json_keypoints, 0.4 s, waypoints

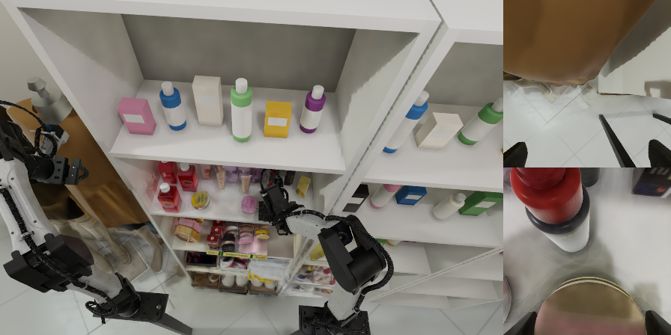R 356 -122 385, 57 4 -82, 7 -100 1, 83. L 278 477 662, 47 -2 -88, -1 -100 2, 94. Camera -110 -46 1315, 57 2 -82, 7 -100 2
{"right": {"points": [288.0, -126.3, 483.3, 352.2, -70.8, 384.2, 359.8, -173.1, 384.9]}, "left": {"points": [221.2, 480.3, 767.7, 277.3, 420.3, 663.3, 278.6, 534.3, 660.8]}}

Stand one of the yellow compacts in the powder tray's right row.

{"right": {"points": [289.7, -125.1, 482.8, 353.9, -69.6, 383.7, 361.6, -171.6, 384.4]}, "left": {"points": [221.0, 480.1, 768.0, 277.2, 420.1, 663.6, 278.5, 534.1, 661.0]}}
